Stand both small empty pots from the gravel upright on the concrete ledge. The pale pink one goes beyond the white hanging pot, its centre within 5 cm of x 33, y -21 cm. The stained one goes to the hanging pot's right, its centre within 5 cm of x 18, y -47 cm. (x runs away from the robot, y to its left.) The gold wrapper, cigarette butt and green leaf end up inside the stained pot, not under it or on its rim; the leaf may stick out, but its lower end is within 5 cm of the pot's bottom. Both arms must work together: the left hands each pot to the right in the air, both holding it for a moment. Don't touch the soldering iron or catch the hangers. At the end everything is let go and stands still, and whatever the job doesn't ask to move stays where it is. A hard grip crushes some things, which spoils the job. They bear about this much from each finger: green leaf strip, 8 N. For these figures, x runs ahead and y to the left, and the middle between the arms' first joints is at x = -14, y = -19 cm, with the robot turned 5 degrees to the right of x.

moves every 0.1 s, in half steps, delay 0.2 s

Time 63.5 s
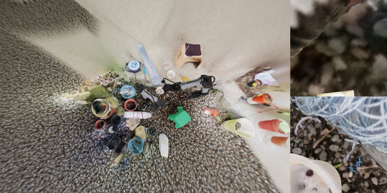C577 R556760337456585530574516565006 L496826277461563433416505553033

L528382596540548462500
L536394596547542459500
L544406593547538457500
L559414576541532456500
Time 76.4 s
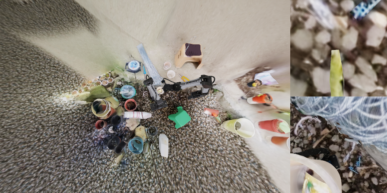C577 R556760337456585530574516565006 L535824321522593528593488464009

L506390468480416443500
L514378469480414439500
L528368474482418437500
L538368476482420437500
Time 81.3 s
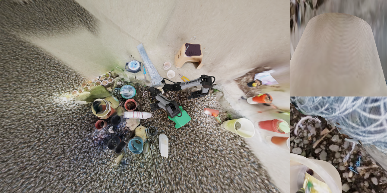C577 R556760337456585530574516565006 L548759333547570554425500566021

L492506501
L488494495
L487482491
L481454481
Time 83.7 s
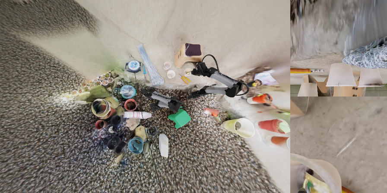C577 R649736384497587549595518473006 L535741326547571553425500566022

R533552550501526516495
R510556533503514514495
R499558516501506510495
R489544509501500508495
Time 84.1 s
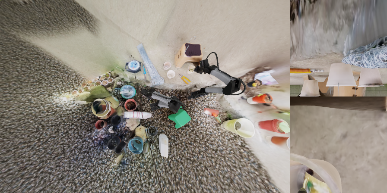C577 R656741390501588548589521460006 L535741326547571553425500566022

R490534507501500508495
R490524505502498506495
R490520501
R492516499
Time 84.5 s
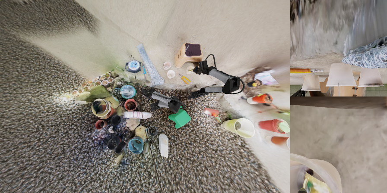C577 R656746391500587550589523460006 L535741326547571553425500566022

R494516498
R494518496
R494518496
R496516496
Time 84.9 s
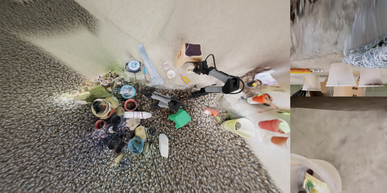C577 R655746391499586550589524461006 L535741326547571553425500566022

R498508498
hold
hold
hold
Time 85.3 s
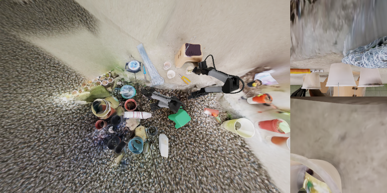C577 R655748391498587549589524461006 L535741326547571553425500566022

hold
hold
R500502500500502500525
R500502500500502500525
R500502498500502500519
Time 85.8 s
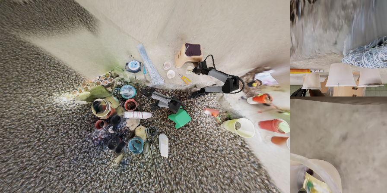C577 R655748391498587549589525461011 L535741326547571553425499566022

R502502498
hold
hold
R502488494
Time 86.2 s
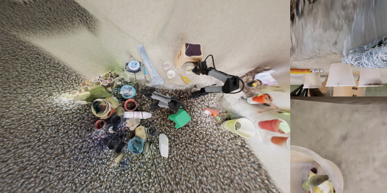C577 R655748391498587549588525460029 L535741326547571553425499566022

R503478488
R503466484
R503454484
R501430478
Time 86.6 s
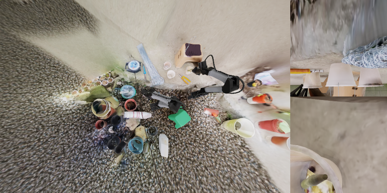C577 R655747389498588548588524459029 L535741326547571553425499566022

R500412470
R503400458
R505400446
R510422444494500496500
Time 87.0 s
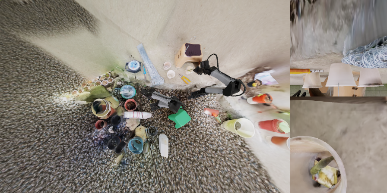C577 R654736387496586551588527461029 L535741326547571553425499566022

R511440449492500494500
R513468461492502494500
R510482475494500494500
R509488485
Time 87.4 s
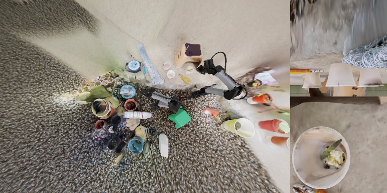C577 R655726380497587550588526460029 L535741326547571553425499566022

R506484492
R504482496
R502482498
R502482500
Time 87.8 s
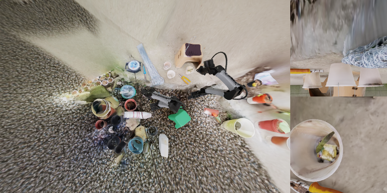C577 R655726379498588548588524460029 L535741326547571553425499566022

R500488500
R500494500
hold
hold
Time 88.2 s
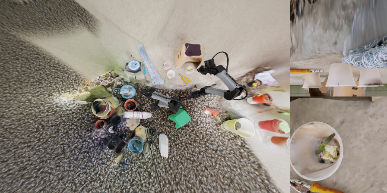C577 R656724379498587549588524460029 L535741326547571553425499566022

hold
hold
hold
hold
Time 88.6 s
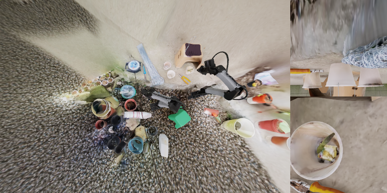C577 R656724379498587549588524460029 L535741326547571553425500566022

hold
hold
hold
hold
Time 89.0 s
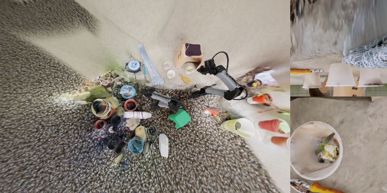C577 R656724379498587549588524460029 L535741326547571553425500566022

hold
hold
hold
hold
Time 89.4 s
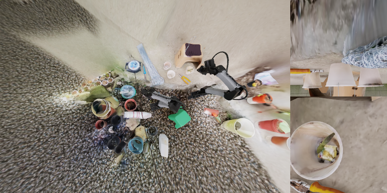C577 R656724379498587549588524460029 L535741326547571553425500566022

done
